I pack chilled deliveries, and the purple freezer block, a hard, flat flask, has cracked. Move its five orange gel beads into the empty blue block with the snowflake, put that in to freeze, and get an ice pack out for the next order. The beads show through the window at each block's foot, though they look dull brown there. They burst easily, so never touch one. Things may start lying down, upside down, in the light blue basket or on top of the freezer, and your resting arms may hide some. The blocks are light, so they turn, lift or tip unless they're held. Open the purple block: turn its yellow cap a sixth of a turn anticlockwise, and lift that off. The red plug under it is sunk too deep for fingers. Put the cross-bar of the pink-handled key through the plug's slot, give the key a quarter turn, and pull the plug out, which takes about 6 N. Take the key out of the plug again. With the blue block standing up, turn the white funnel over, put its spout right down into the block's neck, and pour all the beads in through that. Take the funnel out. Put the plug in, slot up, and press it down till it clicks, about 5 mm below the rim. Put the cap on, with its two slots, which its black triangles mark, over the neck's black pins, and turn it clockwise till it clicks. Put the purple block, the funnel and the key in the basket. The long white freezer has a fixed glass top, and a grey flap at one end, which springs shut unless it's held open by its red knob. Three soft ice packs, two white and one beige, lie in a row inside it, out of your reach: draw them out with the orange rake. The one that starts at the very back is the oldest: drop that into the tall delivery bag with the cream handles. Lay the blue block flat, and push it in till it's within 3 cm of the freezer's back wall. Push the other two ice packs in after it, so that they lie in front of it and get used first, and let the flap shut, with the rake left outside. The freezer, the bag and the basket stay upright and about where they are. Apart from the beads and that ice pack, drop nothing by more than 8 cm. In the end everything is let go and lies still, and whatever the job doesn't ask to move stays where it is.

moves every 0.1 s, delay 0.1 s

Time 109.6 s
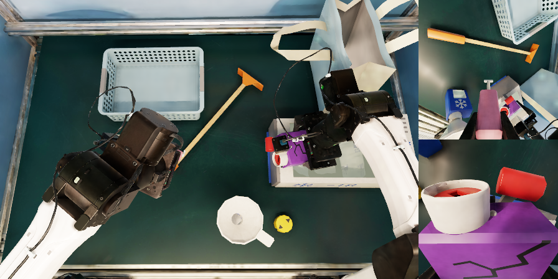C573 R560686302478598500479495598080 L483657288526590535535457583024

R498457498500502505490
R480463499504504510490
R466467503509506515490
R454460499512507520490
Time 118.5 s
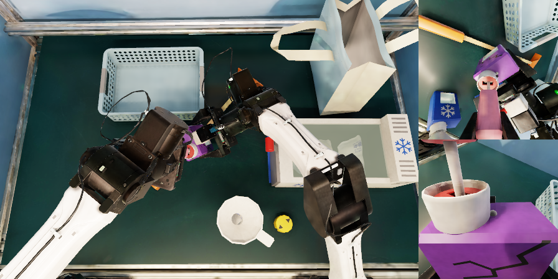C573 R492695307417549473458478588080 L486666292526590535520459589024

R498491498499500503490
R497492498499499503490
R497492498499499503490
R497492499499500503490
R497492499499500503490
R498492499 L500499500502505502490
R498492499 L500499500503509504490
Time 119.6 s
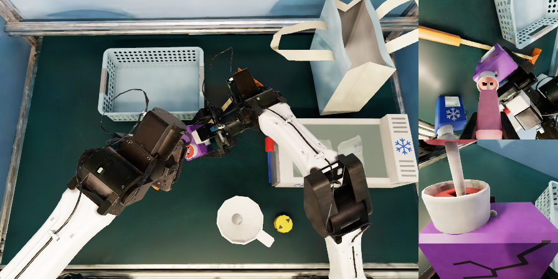C573 R491695307416547473459478589080 L486665292526589536533456584024

R500497499 L501500499508528511490
R500497499 L501500498509529511490
R500497499 L501500498508529511490
R500497499 L501501498508529511490
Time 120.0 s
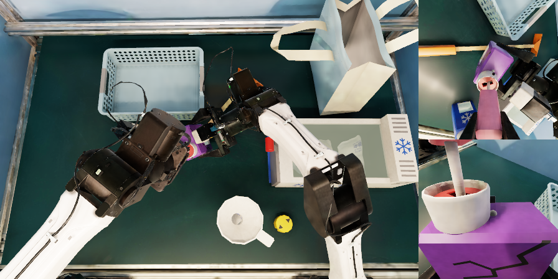C573 R491694307416547473459478589080 L486665292527589537556455569024

R500498500 L501501498508529511490
R500497500 L501501498508529511490
R500497500 L501501498508529511490
R500497500 L502500498508529510490
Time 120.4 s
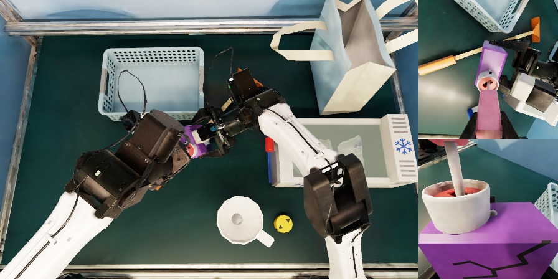C573 R491694307416546472459478589080 L486665292527589537576457548024

R500497500 L501500498508529510490
R500497500 L502501498508529510490
L502501499508529510490
L502501499507529510490
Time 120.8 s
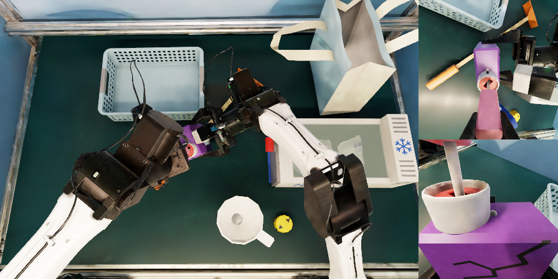C573 R491694307416546473459478589080 L485665292528589537589462524024

L502502499507529510490
L501502500507529510490
L501502500508529510490
L501502500508529510490
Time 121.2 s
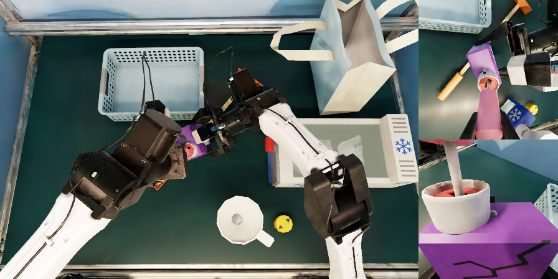C573 R491694307416546473459478589080 L485665292528589536596470498024

L501502500507525509490
L501502500506521507490
L502505501503513506490
L502507502501507505490
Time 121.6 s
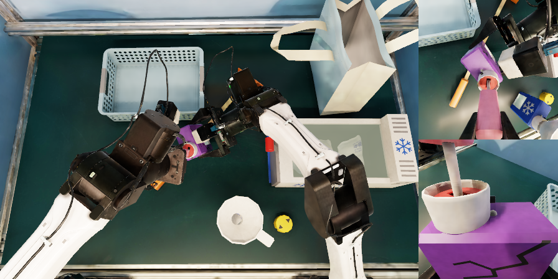C573 R491694307416547473459478589080 L485665291529589536595479476024

L501500500500504503490
L499492498500502502490
L497489496500502502490
L496486494499502503490
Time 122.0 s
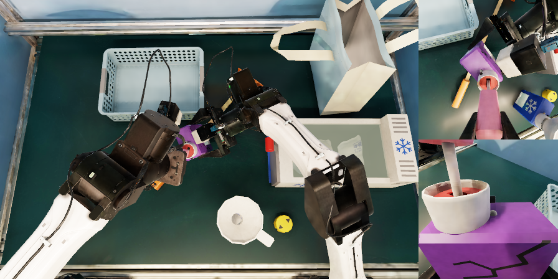C573 R491693307416547472459478588080 L485664291529589536594481473024

R501503502 L495483493
R502505503 L494479491
R504509505 L493476490
R505512506500501497490 L492474488
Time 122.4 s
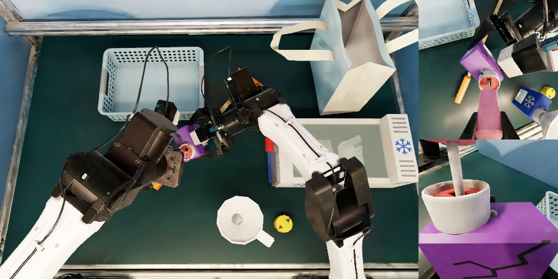C573 R490690306415544471458477588080 L484661290528590535594481473024

R506513506501501497490 L492475489
R506517506501502495490 L493475489501502501490
R507521507501502494490 L494479490
R508522508502503493490 L494482491
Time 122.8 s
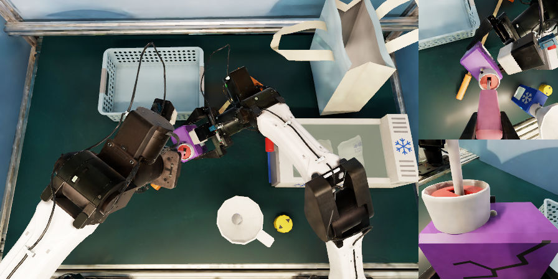C573 R488687304414541469457477587080 L483657288527590535594482473024

R509523509502503493490 L495483492
R510524509502503492490 L495484492
R510524509502503492490 L495484492
R510524509502503492490 L495484492
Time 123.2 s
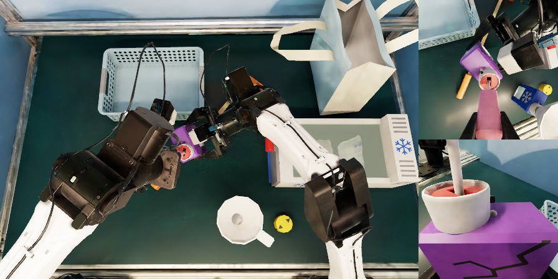C573 R488687304414540468457477587080 L483657288527590535594482472024

R509523509502503493490 L495485493
R507519506501502495490 L497489495
R500513498 L500498498
R495506493 L503502501
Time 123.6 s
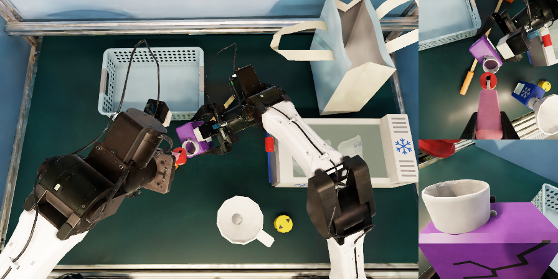C573 R493693309416548475460477589080 L481652286527590535594483471024

R492499492498498502490 L504503503
R492495494499498503490 L504503504
R494494496499499503490 L504503504
R497494498 L504503504
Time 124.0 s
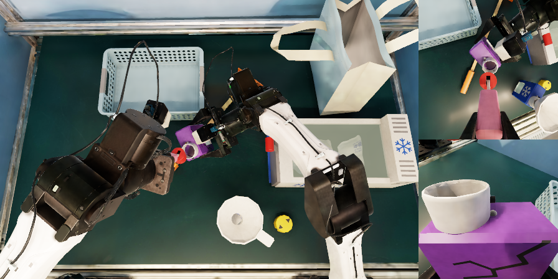C573 R492695307417549473458478588080 L480652286527590535594483471024

R499494499 L503503503
R499494499 L502504502
R500494500 L502504501
R500494501 L501504500
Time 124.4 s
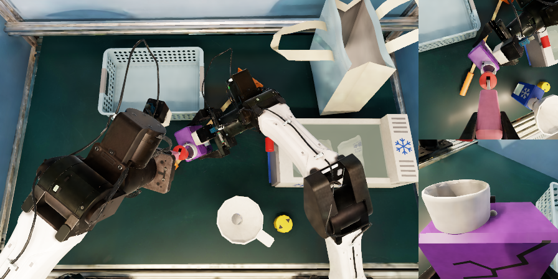C573 R491695307416547472458478588080 L481652286527589536594483471024

R500495500 L501503500
R501496501 L501503500
R501497501 L501503500
R501497501
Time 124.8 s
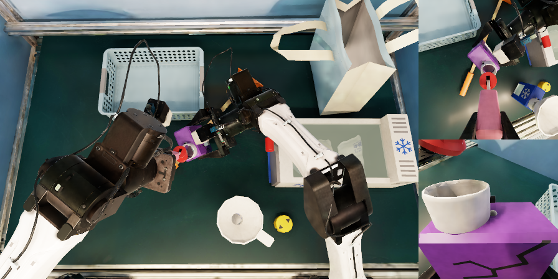C573 R491694307416546472459479589080 L481652287527589536594483471024

R501497501
R501497501
R500497500
R500497500
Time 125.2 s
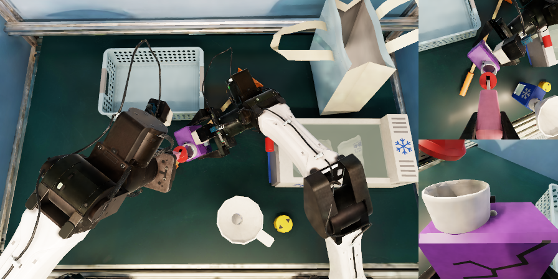C573 R491694307416546472459479589080 L481653287527589536594483471024

R500497500
R500497501
R500497500
R500497500
R500497500
R500498500
hold
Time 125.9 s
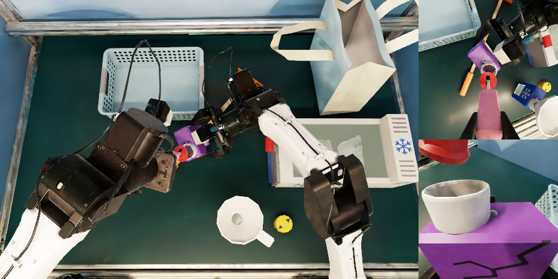C573 R491694307416546472459478588080 L481653287527589536594483471024

hold
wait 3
L494507492496495500490
L489514484492490500490
R506496499502502497490 L482518474489484499490
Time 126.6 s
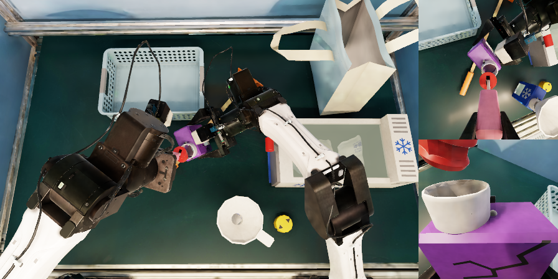C573 R491693307416546472459478588080 L481655286526590534595483473024

R511491497503504494490 L477512467488479497490
R519479495507507493490 L475507464489476496490
R523468496511509492490 L476505465489474496490
R526466496513511492490 L478509468488473497490
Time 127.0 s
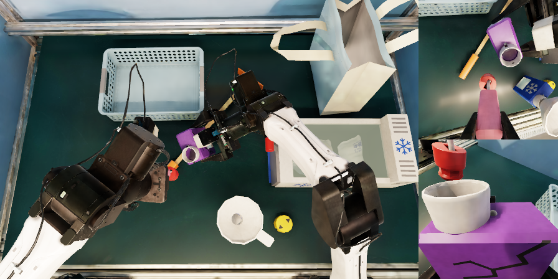C573 R494689303417550476460478589080 L475661278521594527598480493024

R527468498514512492490 L479512471487472498490
R527475497514513491490 L482512475488472499490
R527480496513513491490 L484510478489472499490
R528483496513514491490 L487508482490472499490
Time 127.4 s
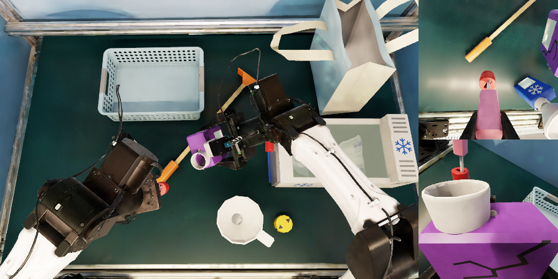C573 R502676299418557491468467589080 L470666272517596521596479521024

R529484496513515492490 L489507485490473500490
R530485496513515493490 L491509487490472501490
R530486497514516494490 L492512488489472502490
R530488498514516494490 L494517491488471504490
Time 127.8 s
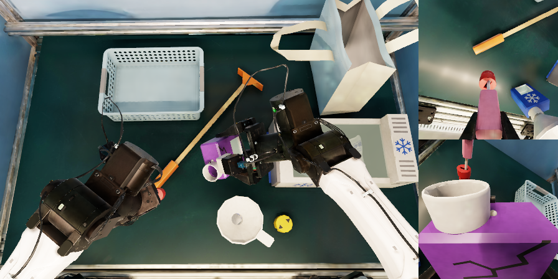C573 R511669292421561507476459588080 L469668269514597517586479546024

R531489498514517494490 L495521493487471505490
R531491499514518495490 L498520497488471506490
R532492499514518496490 L500518500489470506490
R531494499514519497490 L503516504490470506490
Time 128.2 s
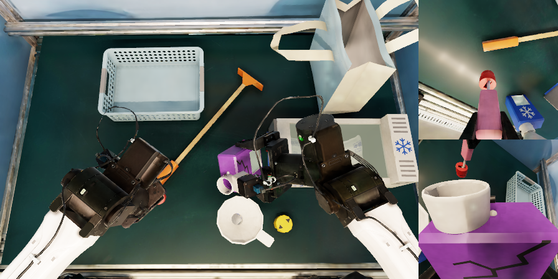C573 R520664286425562525486449585080 L470674270509599509571487569024

R531494500515519497490 L505513509491470507490
R530495500515519498490 L506507510494474506490
R530496501515519499490 L504503508496479505490
R529497503514519500490 L499498501497486505490
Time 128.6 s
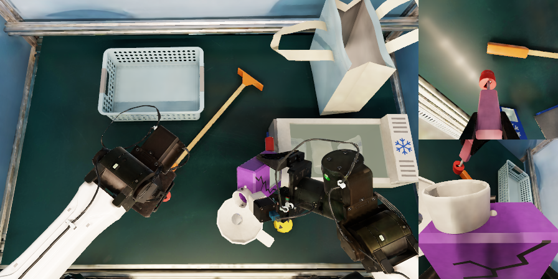C573 R530663279431559542497439579080 L473681274503600502551497586024

R527498506513518500490 L496495498498492504490
R522496511512516500490 L494494496499495504490
R519496512511514500490 L493494494498497504490
R516495512510512500490 L493494494498498504490
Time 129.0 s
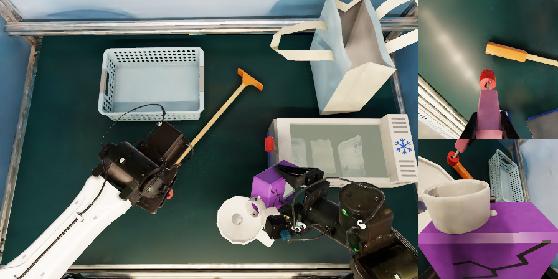C573 R537664274436553556507432573080 L474681275503600501543498590024

R515494511510511500490 L493495494498499504490
R513493511510510501490 L493496494498500504490
R512493512509509501490 L494498495498500504490
R509493513508508500490 L496499496
